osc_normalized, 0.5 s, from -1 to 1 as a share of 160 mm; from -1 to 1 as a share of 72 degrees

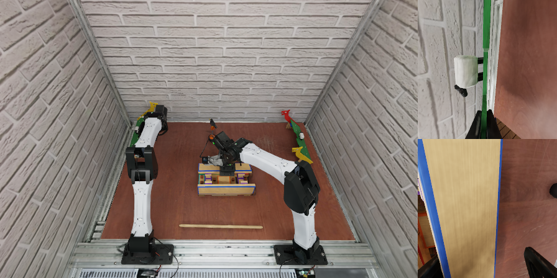R 366 -12 112, 32 11 -94, 94 2 33, 87. L 526 427 132, 16 76 -63, 2 -64 -77, 4. Camera -118 65 903, 63 0 -78, 0 -100 0

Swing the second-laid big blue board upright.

[0.130, 0.004, 0.085, 0.006, -0.020, -0.002, -0.89, 0.000, 0.000, 0.000, 0.000, 0.000, 0.000, 1.00]
